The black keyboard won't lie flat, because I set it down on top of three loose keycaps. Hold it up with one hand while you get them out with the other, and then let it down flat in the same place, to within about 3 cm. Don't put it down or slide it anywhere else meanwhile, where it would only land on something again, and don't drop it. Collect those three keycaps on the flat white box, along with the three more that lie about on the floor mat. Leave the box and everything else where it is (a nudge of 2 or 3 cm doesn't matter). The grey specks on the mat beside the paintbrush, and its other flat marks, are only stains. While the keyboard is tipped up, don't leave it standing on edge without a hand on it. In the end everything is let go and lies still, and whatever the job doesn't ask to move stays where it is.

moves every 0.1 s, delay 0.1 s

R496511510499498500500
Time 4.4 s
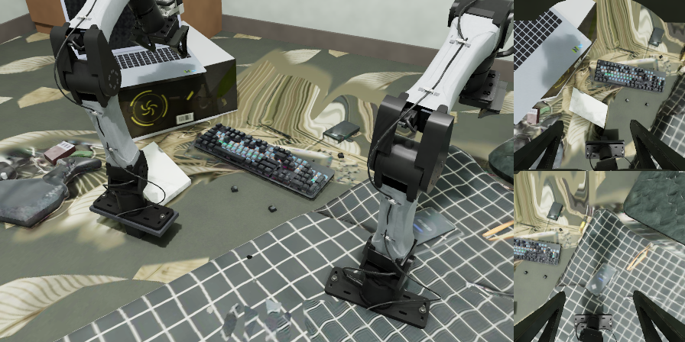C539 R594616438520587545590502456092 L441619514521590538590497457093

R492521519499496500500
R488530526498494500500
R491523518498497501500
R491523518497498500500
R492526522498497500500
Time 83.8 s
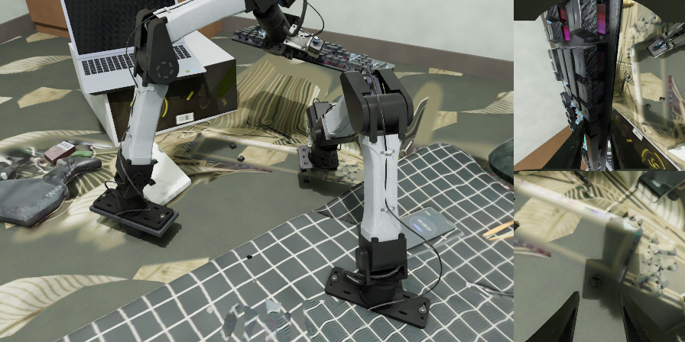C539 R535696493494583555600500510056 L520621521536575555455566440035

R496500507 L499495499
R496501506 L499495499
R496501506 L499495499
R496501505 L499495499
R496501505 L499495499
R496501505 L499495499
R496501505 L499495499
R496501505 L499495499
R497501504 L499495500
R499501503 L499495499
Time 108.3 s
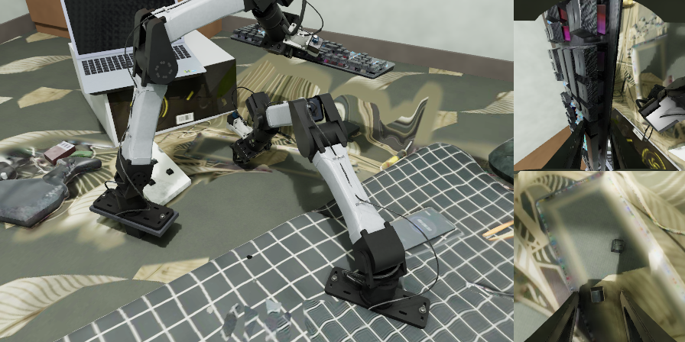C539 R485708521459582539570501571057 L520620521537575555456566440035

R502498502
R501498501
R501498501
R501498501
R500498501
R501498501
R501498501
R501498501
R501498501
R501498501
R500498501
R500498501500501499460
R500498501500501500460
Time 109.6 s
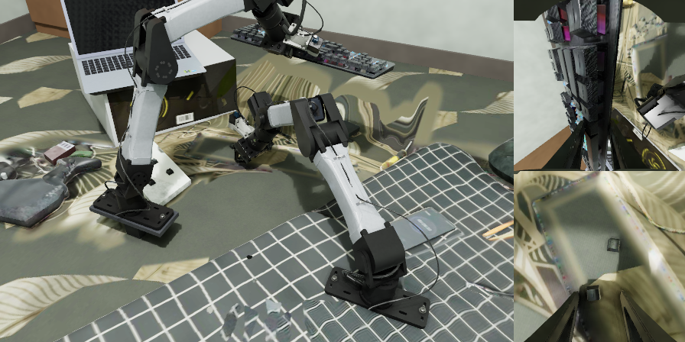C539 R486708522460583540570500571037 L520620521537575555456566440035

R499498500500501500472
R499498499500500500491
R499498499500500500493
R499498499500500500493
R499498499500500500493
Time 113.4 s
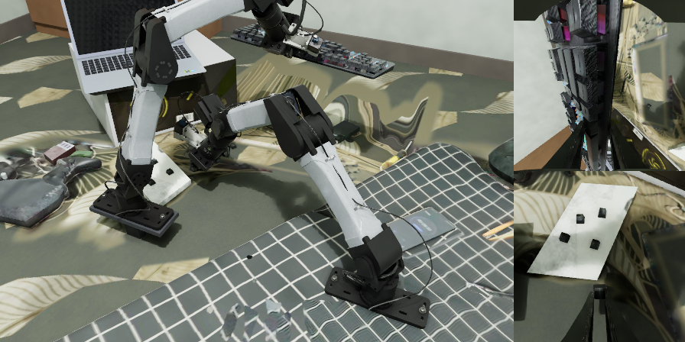C539 R449694488447580528547500588016 L520620521537575555456566440035

R458483486503493507490
R453486482503491506490
R461494483501492505490
R466509482500493503490
R472518485499494503490
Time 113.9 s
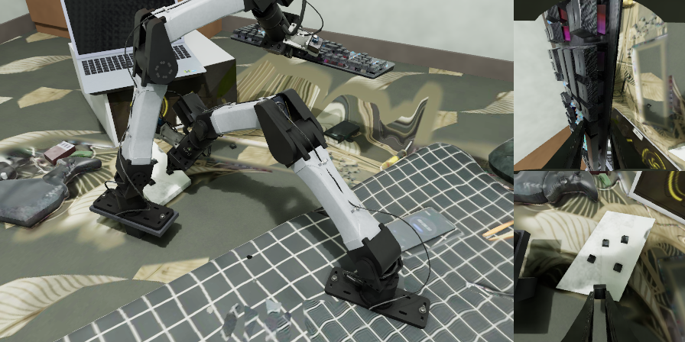C539 R437689483442576527541498591016 L520620521537575555456566440035

R475519488499495503490
R480518491499496503490
R484513494500497503490
R487510497500498504490
R489510497500498503490
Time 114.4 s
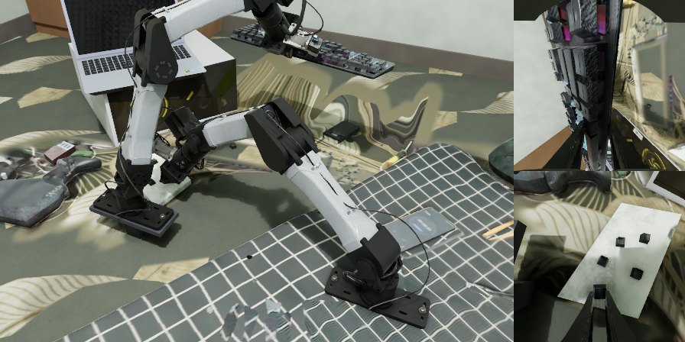C539 R432697480440576525538498593016 L520620521537575555456566440035

R491511496499498502490
R493514494
R493514494
R493514494
R494517493
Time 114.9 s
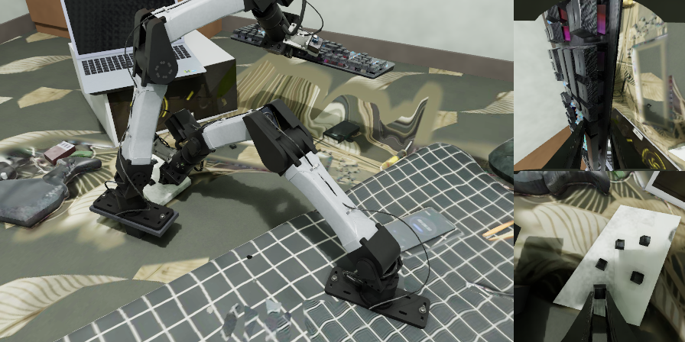C539 R431698481439575526538498593016 L520620521537575555456567440035

R494518493498498501490
R495517492497498500490
R496514491497498500490
R496512492497498500490
R496511492497498501490
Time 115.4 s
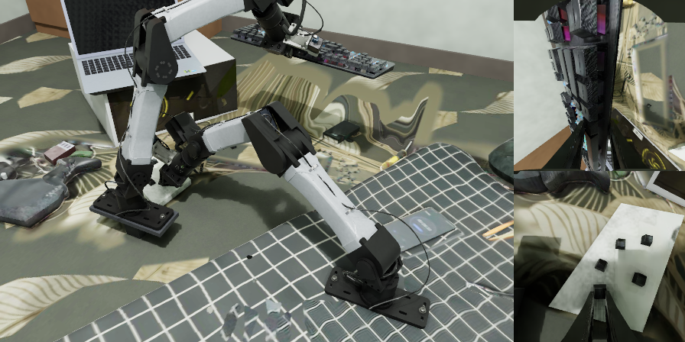C539 R431700482439575527538498593016 L520620521537575555456567440035

R495511492497498501490
R496511492497498500490
R496511492497498500490
R495510492498498501490
R495510492498498501490
R496511491497498500490
R496511491497498500490
R496511491497498500490
R496511491497498500490
R496514491497498500490
R496517491497498500490
R496520491497498500490
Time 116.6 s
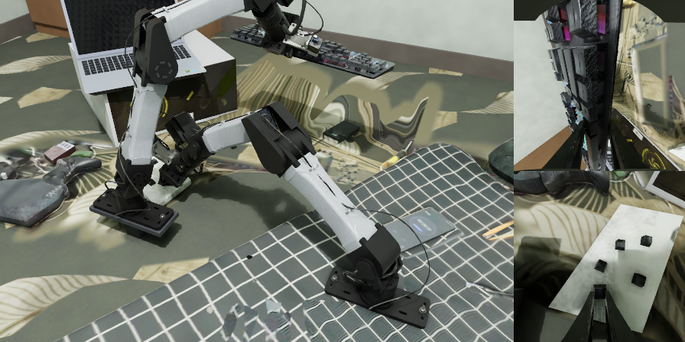C539 R431700482439575527538498593016 L520620521537575555456567440035

R496519491497498500490
R496516491497498500490
R496513491497498500520
R496512491497498500520
R496512491498498500514
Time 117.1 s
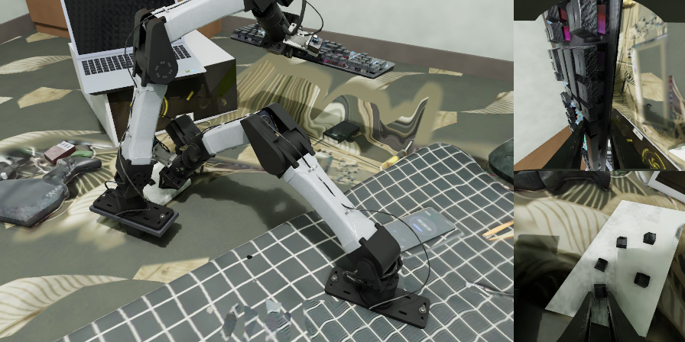C539 R431702482439575527538498593035 L520620521537575555456567440035

R496511491498498501500
R496512491497498500500
R496511491497498500500
R496510492497498500500
R496510491497498500500
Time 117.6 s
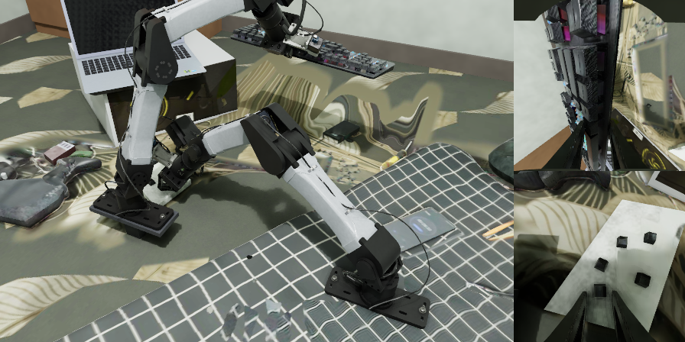C539 R431702482439575527538498593035 L520620521537575555456567440035

R496510492497498500500
R496510492497498500500
R496510491497498500500
R496510491497498500500
R496510492497498500500
R496510491497498500500
R496510491497498500500
R496510492497498500500
R496510491497498500500
R496510492497498500500
R496510492497498500500
R499493489497498500500
R502476486497498500500
R511463495499501502500
R517447505501504505500
R521451520504508507507
R525461532505511508507
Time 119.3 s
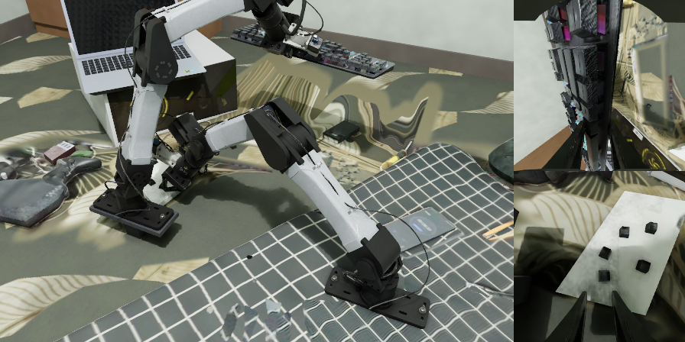C539 R436697479441576526540500592038 L520620521537575555456567440035

R531475539505513507500
R525486529502511504500
R524486527503511504500
R522481531505511506500
R527482534505512506500
